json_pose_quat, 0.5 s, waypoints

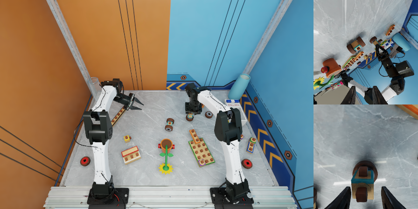R 472 -170 65, 17 -3 -99, -7 -100 2, 47. L 441 158 178, 1 -82 -58, 72 -40 57, 26. Camera -135 58 871, 65 1 -76, 0 -100 -1
{"right": {"position": [0.472, -0.170, 0.065], "rotation": [0.013, 0.996, -0.035, 0.085], "gripper": 0.047}, "left": {"position": [0.441, 0.158, 0.178], "rotation": [0.424, 0.818, 0.348, -0.176], "gripper": 0.026}}

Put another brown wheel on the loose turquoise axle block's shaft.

{"right": {"position": [0.469, -0.169, 0.087], "rotation": [0.010, 0.994, -0.039, 0.097], "gripper": 0.048}, "left": {"rotation": [0.424, 0.818, 0.348, -0.175], "gripper": 0.027}}
